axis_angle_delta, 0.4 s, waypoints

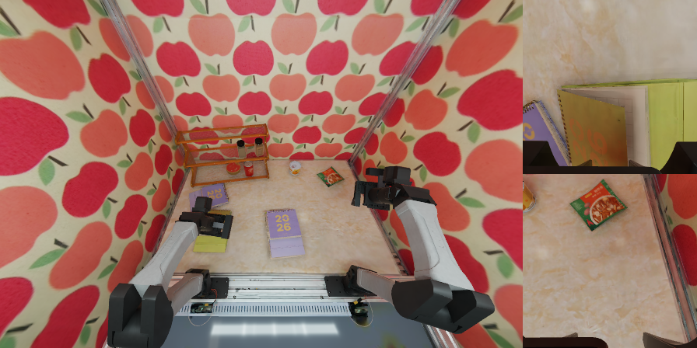R 267 -372 200, 55 -9 -83, -17 -98 0, 74. L 244 312 73, 31 -13 -94, -93 15 -33, 40. Camera -58 62 799, 65 0 -76, -1 -100 -1

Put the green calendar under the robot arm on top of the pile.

right position: 0.0 0.0 0.0; gripper: 7.4
left position: 3.9 -0.9 3.5; rotation: -0.77 -0.55 -0.31 14.8; gripper: 1.2
